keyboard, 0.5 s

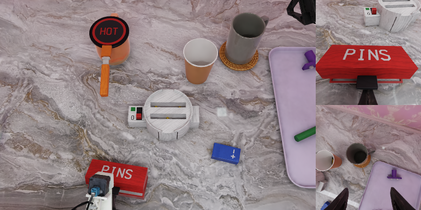R 275 463 441, -17 84 52, 95 -1 32, 64. L -111 674 119, 15 61 78, 99 -3 -17, 0. Camera 723, -2 89 45, 100 2 0

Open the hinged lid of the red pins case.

L> d3 r24 w20 k4 j1
